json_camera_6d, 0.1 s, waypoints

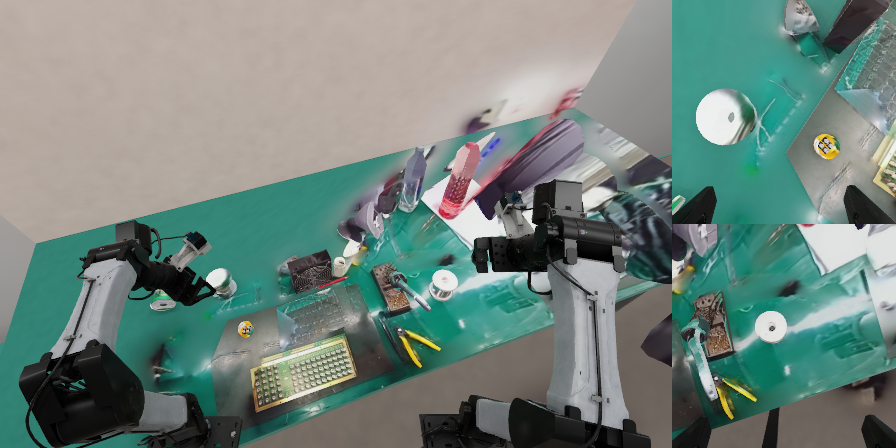R 338 70 663, 2 20 98, 100 -2 -1, 95. L -336 147 793, 39 30 87, 78 39 -48, 83. Camera 876, -2 -65 -76
{"right": {"position": [0.338, 0.070, 0.663], "rotation": [-0.018, -0.980, 0.196, 1.000, -0.021, -0.015], "gripper": 0.095}, "left": {"position": [-0.336, 0.147, 0.793], "rotation": [0.483, -0.872, 0.081, 0.783, 0.389, -0.485], "gripper": 0.083}}

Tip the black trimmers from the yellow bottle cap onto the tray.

{"right": {"position": [0.338, 0.070, 0.663], "rotation": [-0.018, -0.980, 0.196, 1.000, -0.021, -0.015], "gripper": 0.095}, "left": {"position": [-0.312, 0.170, 0.819], "rotation": [0.592, -0.786, -0.176, 0.585, 0.570, -0.577], "gripper": 0.081}}
